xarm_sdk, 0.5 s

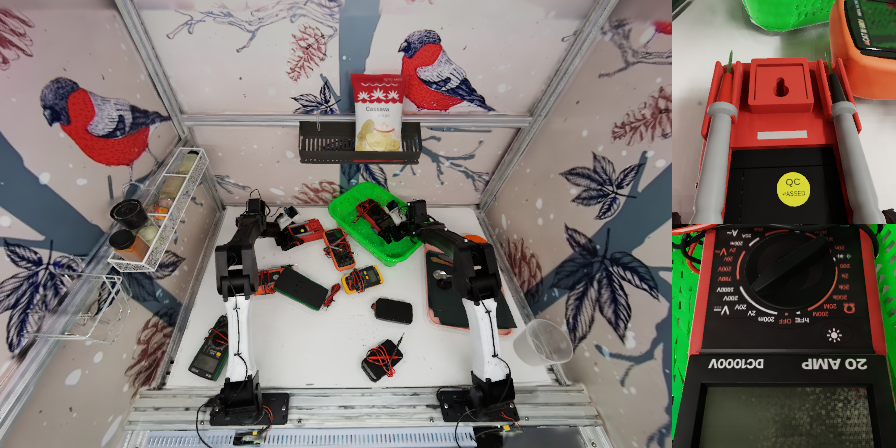R 606 -148 24, 58 42 -70, 58 -81 0, 89. L 571 225 38, 30 -76 -57, -93 -38 3, 89. Camera -91 91 887, 64 -2 -77, -1 -100 1
right.set_servo_cartesian([606.1, -147.5, 23.7, -179.6, -45.4, 35.2])
right.set_gripper_position(847)
left.set_servo_cartesian([570.6, 225.0, 38.4, 177.3, -55.0, -65.5])
left.set_gripper_position(850)

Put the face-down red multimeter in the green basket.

right.set_servo_cartesian([604.9, -147.5, 21.5, -179.0, -45.3, 35.2])
right.set_gripper_position(850)
left.set_servo_cartesian([570.3, 224.7, 34.6, 177.6, -55.0, -65.7])
left.set_gripper_position(456)
